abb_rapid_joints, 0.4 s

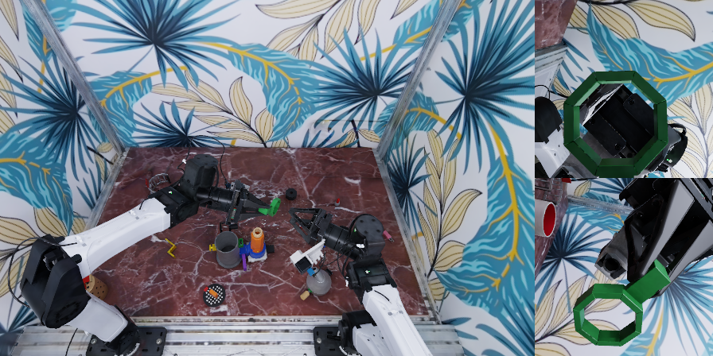R joints 7 43 24 16 -51 -104, 243 -143 275, 52 85 -4, -13 13 98, 63. L joints -38 91 71 -8 53 -99, 260 -67 287, -8 -96 -27, 52 -27 81, 15. Camera -109 -65 883, 62 -1 -78, 0 -100 1
T_ROB_R: MoveAbsJ [7.2,43.0,24.0,15.9,-51.2,-103.8], vmax, fine, tool0;
T_ROB_R: g_MoveTo 63.2;
T_ROB_L: MoveAbsJ [-37.5,90.7,71.3,-7.7,53.1,-99.3], vmax, fine, tool0;
T_ROB_L: g_MoveTo 15.4;

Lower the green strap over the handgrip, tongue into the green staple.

T_ROB_R: MoveAbsJ [7.1,42.9,24.3,16.7,-51.0,-103.7], vmax, fine, tool0;
T_ROB_R: g_MoveTo 64.3;
T_ROB_L: MoveAbsJ [-38.0,90.8,72.3,-7.1,54.1,-99.7], vmax, fine, tool0;
T_ROB_L: g_MoveTo 0.0;
